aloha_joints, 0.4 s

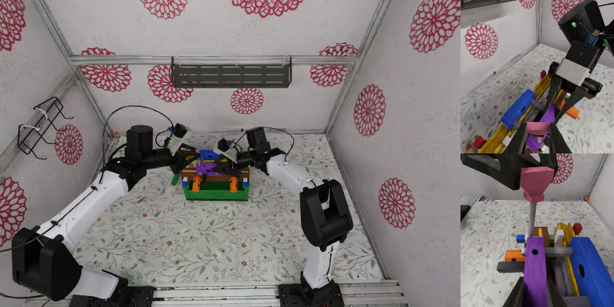R joints 22 108 82 -17 -58 -39, 378 2 214, 5 93 -36, 100 -4 3, 22. L joints -19 85 72 -16 36 15, 374 64 297, 48 -79 -39, -85 -52 2, 25. Camera -117 -51 881, 64 0 -77, -1 -100 -1
[-0.331, 1.485, 1.261, -0.275, 0.635, 0.268, 0.27, 0.380, 1.884, 1.431, -0.302, -1.004, -0.684, 0.24]

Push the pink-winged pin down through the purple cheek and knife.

[-0.348, 1.492, 1.212, -0.136, 0.663, 0.289, 0.00, 0.380, 1.884, 1.431, -0.302, -1.004, -0.684, 0.00]
